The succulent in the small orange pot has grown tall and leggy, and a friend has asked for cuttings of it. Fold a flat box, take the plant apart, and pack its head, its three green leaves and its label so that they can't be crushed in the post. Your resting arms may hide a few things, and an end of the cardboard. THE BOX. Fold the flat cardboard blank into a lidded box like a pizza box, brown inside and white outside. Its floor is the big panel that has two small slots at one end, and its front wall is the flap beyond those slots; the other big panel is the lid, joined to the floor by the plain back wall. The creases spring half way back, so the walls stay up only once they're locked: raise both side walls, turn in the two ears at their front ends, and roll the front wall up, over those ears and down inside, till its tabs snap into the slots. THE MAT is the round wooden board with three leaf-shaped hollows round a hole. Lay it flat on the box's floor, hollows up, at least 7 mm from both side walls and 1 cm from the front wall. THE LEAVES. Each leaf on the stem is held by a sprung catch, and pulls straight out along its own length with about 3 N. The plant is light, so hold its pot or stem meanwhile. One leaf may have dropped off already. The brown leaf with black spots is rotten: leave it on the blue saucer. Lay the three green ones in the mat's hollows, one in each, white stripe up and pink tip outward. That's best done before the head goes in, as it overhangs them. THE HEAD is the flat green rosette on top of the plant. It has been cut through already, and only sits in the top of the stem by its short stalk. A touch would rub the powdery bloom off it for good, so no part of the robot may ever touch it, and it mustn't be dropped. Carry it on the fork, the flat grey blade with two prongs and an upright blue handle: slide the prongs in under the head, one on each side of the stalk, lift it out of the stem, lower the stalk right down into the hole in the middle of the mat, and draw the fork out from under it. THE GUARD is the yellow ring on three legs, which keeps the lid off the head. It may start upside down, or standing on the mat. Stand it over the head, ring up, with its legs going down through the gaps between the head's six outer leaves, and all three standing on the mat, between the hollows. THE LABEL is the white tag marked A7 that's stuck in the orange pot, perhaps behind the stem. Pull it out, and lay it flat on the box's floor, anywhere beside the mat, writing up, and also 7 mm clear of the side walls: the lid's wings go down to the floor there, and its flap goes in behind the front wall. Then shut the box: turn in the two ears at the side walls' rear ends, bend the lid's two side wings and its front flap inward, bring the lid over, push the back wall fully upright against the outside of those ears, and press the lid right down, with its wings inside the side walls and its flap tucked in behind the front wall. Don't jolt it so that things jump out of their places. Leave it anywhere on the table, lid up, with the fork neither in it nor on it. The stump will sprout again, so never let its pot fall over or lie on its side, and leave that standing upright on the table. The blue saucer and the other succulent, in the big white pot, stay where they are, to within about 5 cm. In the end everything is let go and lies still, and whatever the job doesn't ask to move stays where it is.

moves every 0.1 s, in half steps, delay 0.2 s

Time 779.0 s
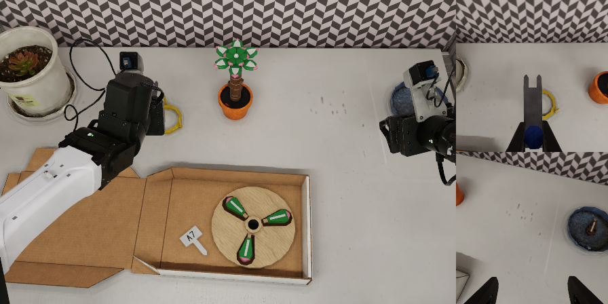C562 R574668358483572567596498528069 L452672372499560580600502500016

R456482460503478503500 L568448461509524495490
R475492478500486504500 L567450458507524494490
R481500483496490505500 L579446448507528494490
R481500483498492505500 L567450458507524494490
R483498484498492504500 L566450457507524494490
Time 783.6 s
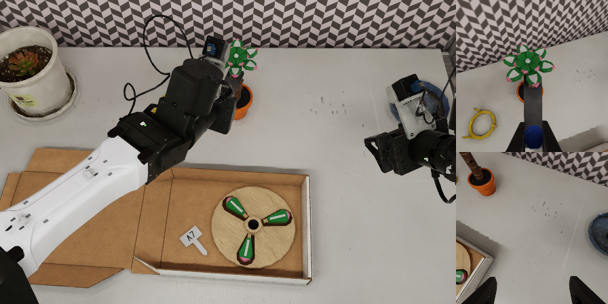C562 R565664349471571564591499542070 L490657369529555578593501464016

L491508500495498502490
L491504500493498501490
L491498500493500501490
L489498499495498502490
L488504497493500501490
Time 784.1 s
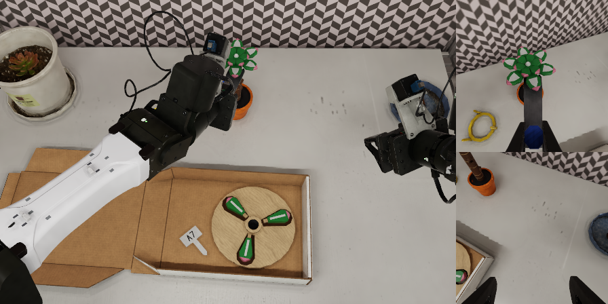C562 R565664349471571564591499542070 L490656370529555578593501464016

L488510497493498501490
L490512498493500501490
L490510498
L490510498
L489508499
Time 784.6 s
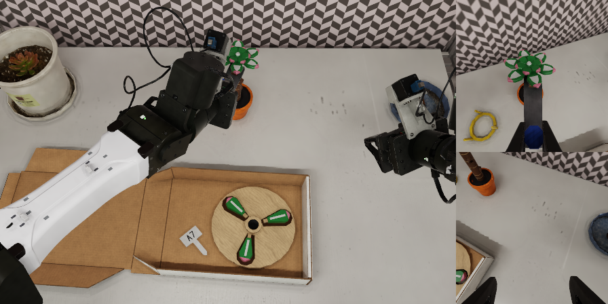C562 R565664349471571564591499542070 L490655370529555578593501464016

L489508499
L494504499
hold
hold
hold
